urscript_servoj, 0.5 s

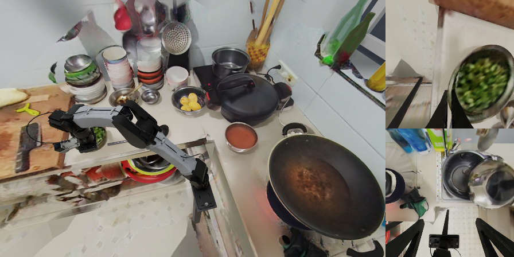R joints -12 78 98 -84 -6 -12, 276 -320 303, 45 2 -89, 2 -100 -1, 92. L joints 151 134 118 -61 3 -40, -441 532 70, -18 15 -97, -17 97 18, 8. Camera -111 1 778, 15 60 -79, 97 -24 1
servoj([-0.2100, 1.3571, 1.7026, -1.4677, -0.1096, -0.2048]) # right
rq_move(0) # right
servoj([2.6371, 2.3338, 2.0555, -1.0675, 0.0466, -0.6925]) # left
rq_move(233) # left

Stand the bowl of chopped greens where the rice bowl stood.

servoj([2.6554, 2.1715, 2.0674, -1.1148, 0.0695, -0.6402]) # left
rq_move(255) # left
